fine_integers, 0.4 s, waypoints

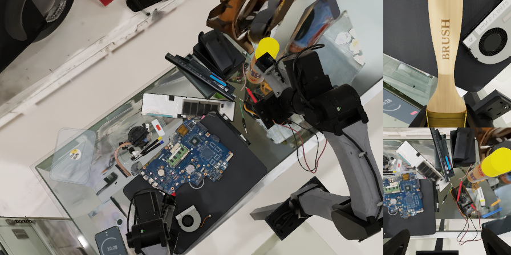R 276 -276 302, 46 -1 -89, 0 -100 1, 92. L 187 150 86, -6 4 -100, -81 -58 3, 43. Camera 161 59 1133, 20 -16 -97, -62 -78 0
27650,-27559,30174,30407,-32,7461,9200,18741,14968,8599,-27871,14364,1077,4295

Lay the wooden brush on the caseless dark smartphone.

27645,-27554,30182,30408,-34,7464,9200,19634,20573,8411,-29525,10525,108,3280
